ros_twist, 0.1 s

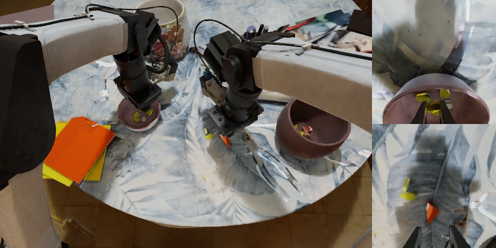R 308 -81 50, 3 1 -100, 57 -82 0, 33. L 378 136 31, -2 1 -100, -70 -72 1, 16. Camera 54 6 556, 46 3 -89, 3 -100 -1

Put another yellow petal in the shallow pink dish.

right_twist: {linear: {x: 0.000, y: 0.000, z: 0.000}, angular: {x: 0.00, y: 0.00, z: 0.00}}
right_gripper: {position: 0.033}
left_twist: {linear: {x: 0.000, y: 0.000, z: 0.000}, angular: {x: 0.00, y: 0.00, z: -0.02}}
left_gripper: {position: 0.000}
